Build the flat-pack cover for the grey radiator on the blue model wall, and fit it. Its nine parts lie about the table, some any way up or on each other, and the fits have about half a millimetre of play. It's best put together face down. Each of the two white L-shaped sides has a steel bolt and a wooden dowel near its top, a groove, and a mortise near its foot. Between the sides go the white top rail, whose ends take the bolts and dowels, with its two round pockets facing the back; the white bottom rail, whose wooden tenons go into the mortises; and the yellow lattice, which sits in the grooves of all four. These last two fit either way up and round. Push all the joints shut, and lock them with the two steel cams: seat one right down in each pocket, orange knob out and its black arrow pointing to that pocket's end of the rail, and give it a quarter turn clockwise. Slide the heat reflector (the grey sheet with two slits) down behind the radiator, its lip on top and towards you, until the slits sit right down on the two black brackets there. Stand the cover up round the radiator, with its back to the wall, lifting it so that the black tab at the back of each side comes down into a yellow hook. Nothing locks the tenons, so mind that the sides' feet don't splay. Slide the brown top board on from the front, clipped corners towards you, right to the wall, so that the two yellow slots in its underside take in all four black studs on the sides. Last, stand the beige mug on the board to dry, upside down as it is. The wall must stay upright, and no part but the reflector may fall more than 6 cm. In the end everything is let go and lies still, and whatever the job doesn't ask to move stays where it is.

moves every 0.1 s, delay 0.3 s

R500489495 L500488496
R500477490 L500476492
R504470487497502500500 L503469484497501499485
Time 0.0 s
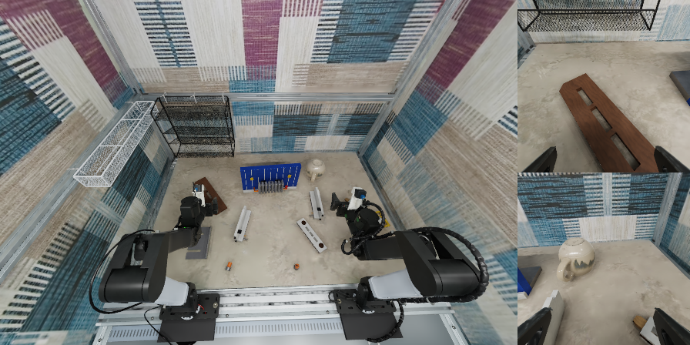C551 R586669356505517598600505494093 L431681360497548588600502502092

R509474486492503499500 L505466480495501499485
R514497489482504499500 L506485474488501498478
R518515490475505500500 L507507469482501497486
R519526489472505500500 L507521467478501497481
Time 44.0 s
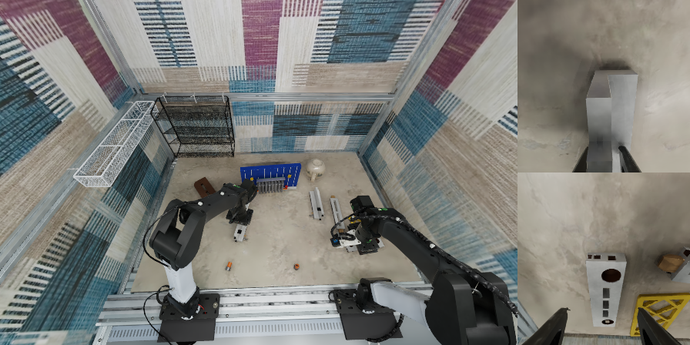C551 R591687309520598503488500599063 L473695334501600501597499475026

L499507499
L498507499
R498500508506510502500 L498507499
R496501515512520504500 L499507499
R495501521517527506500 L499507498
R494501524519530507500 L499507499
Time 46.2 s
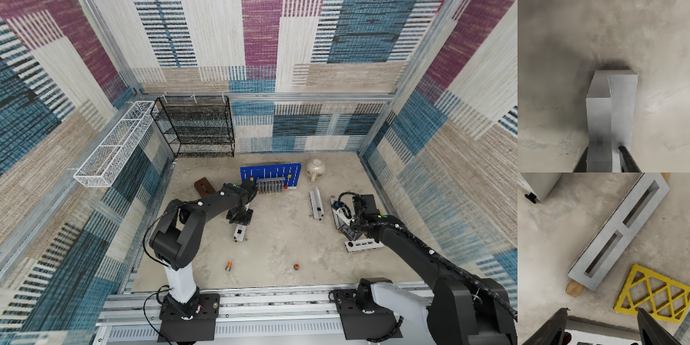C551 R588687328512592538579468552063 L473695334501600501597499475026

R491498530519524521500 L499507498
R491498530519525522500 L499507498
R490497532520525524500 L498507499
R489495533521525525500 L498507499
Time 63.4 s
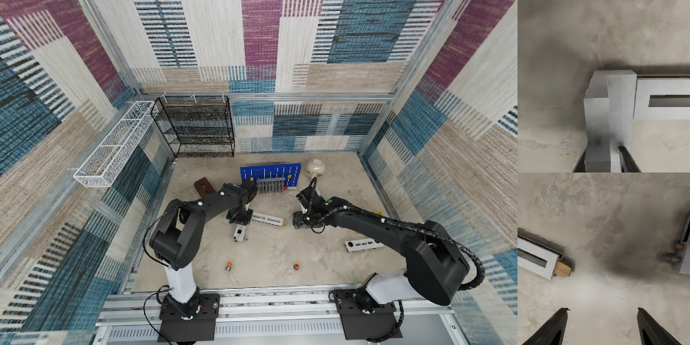C551 R540686330487596526599512506063 L473695334501600501597500475026

R557503476495530485500 L498507499
R557502476496530485500 L498507499
R556502476496529485500 L498507499
R554502476496527485500 L499507498
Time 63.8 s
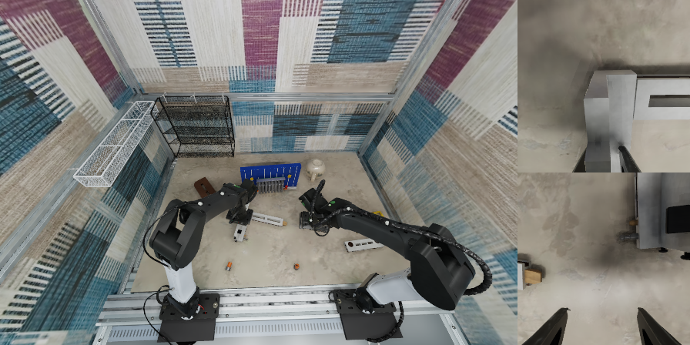C551 R547687328497597526598508483063 L473695334501600501597500475026

R554501476497526485500 L499507498
R555501475497527484500 L499507498
R557500473498528483500 L498507499
R558500472499528483500 L498507499
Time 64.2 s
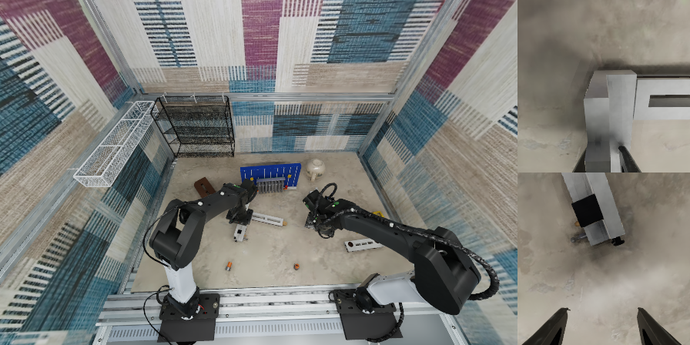C551 R557687326510597524589502455063 L473695334501600501597500475026

R558499471499528482500 L498507499
R556498472499526482500 L499507498
R554497474500524483500 L499507498
R554497473500524482500 L499507498
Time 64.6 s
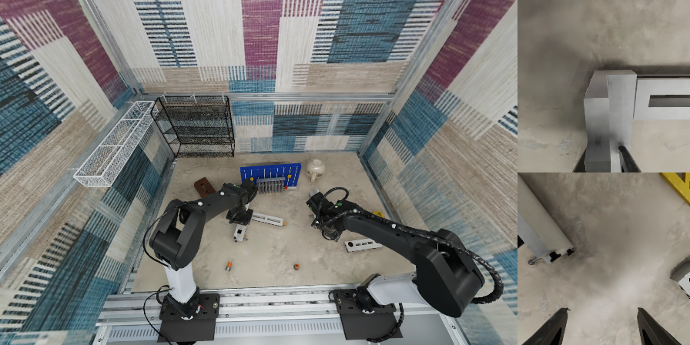C551 R565688323521595522577498436063 L473695334501600501597500475026

R556496471501525482500 L498507499
R556495471502525481500 L498507499
R557495470502526480500 L498507499
R556494470502524480500 L499507498
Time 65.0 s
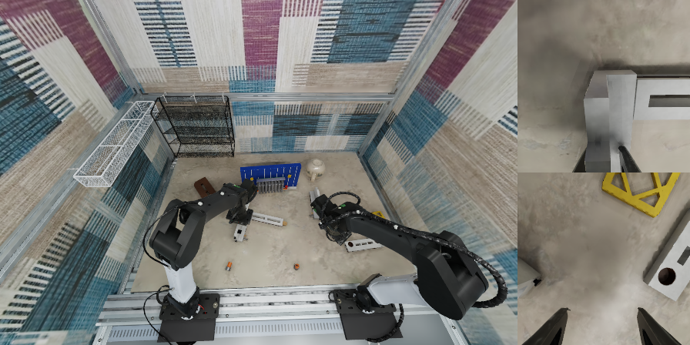C551 R573688321532592520559497419063 L473695334501600501597500475026

R554493470502523480500 L499507498
R557493469503524479500 L498507499
R559491468505525478500 L498507499
R550491471502519481500 L498507499
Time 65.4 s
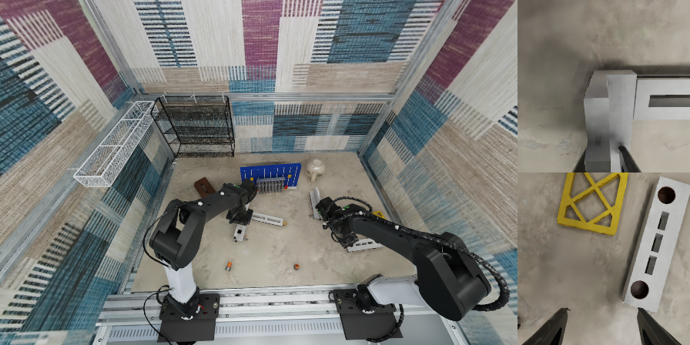C551 R583689318544588517536500407063 L473695334501600501597500475026

R537490475499511484500 L499507498
R526490480497504487500 L499507498
R522491480495502489500 L499507498
R522491479493501489500 L498507499
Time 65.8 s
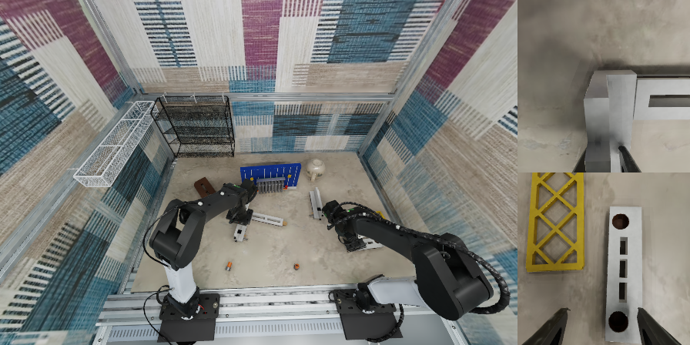C551 R593689315555582512514505401063 L473695334501600501597500475026

R521492478493500489500 L498507499
R519492479492500490500 L498507499
R515494482492499492500 L499507498
R510495488493500495500 L499507498
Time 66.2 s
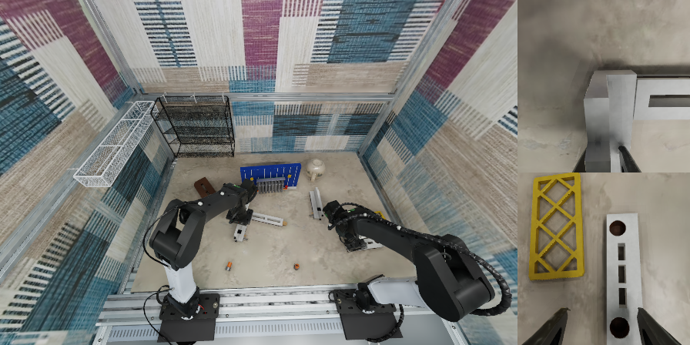C551 R595688314559580513511508401063 L473695334501600501597500475026

R506497491495499497500 L498507498
R502499494496499498500 L498507499
R500500497 L498507499
L499507498
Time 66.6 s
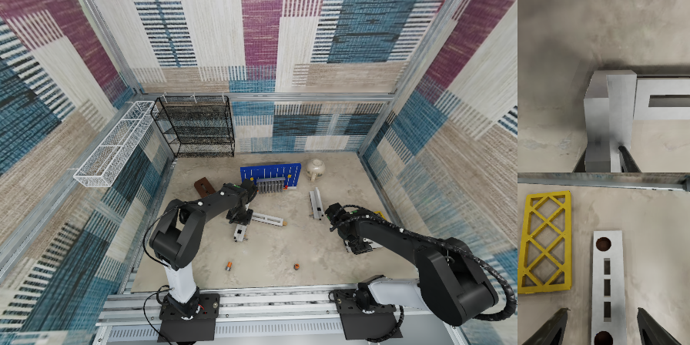C551 R598687311563577510511503401063 L473695334501600501597500475026

L499507498
R499501501 L499507499
L498507499
R499501501 L498507499
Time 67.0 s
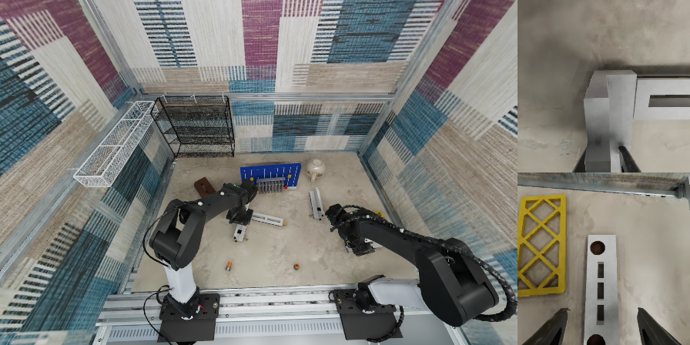C551 R599686310565576508511501401063 L473695334501600501597500475026

R499501501 L498507498
L499507498
L499507498
L498507498
L498507499
L498507499
L499507498
L499507498
R498508501 L499507498
R497515501500499501500 L498507499
R497515500 L498507499
R498516500 L498507499
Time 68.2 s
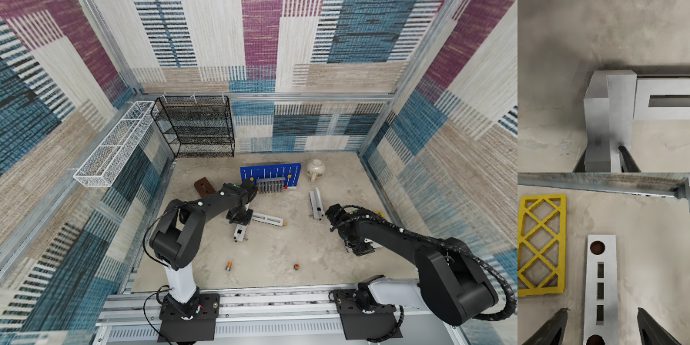C551 R599687310565576508512500401063 L473695334501600501597500475026

R497514502 L499507498
R497515501 L499507498
R497513501 L499507498
R497510501 L498507499
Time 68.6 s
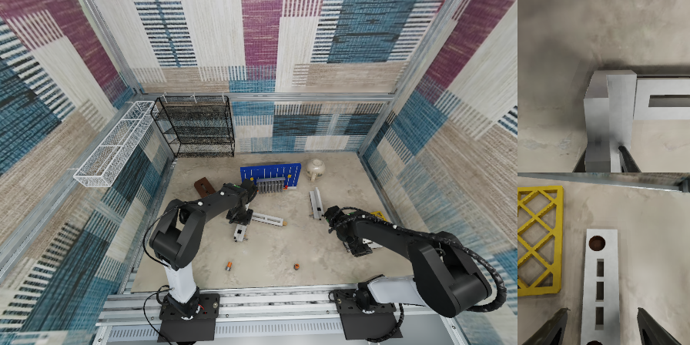C551 R599691310565576507512499401063 L473695334501600501597500475026

R498509501 L498507499
R498510500 L498507499
R498511499 L499507498
R499509499 L499507498
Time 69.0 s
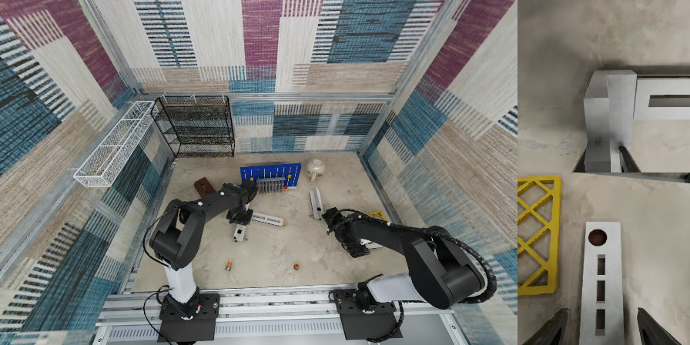C551 R599694310565576508512500401063 L473695334501600501597500475026

R498506499 L499507499
R498504499 L498507499
R499503499 L498507499
R499503498 L498507499
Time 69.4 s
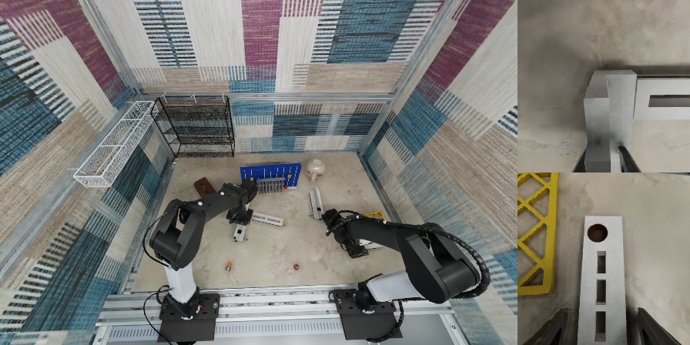C551 R599697310565576508512500401063 L473695334501600501597500475026

R499502498 L499507498
R499502498 L499507498
R499501498 L499507498
R499501499 L498507499
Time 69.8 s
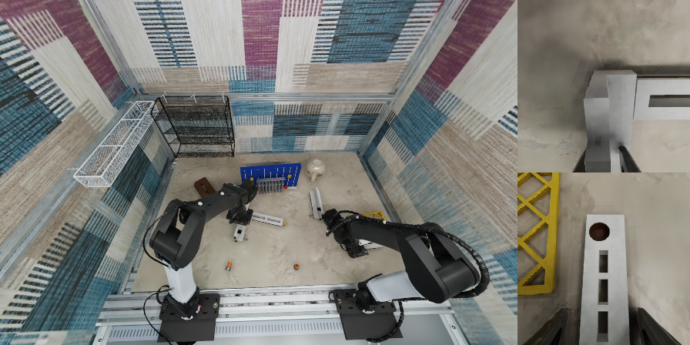C551 R599697310564576508512501401063 L473695334501600501597500475026

L498507499
L498507499
L499507498
L499507498
L498507498
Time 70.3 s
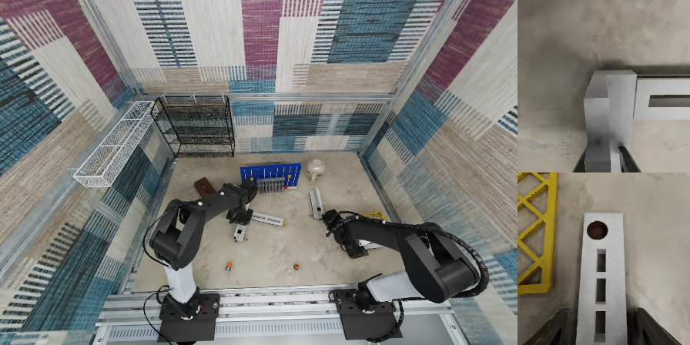C551 R599697310564576508512500401063 L473695334501600501597500475026

L498507499
R500500500500499500460 L498507499
R500500500500499500460 L499507498
R500500500500499500460 L499507498
R500500500500500500461 L499507498
R500500500500500500461 L498507499
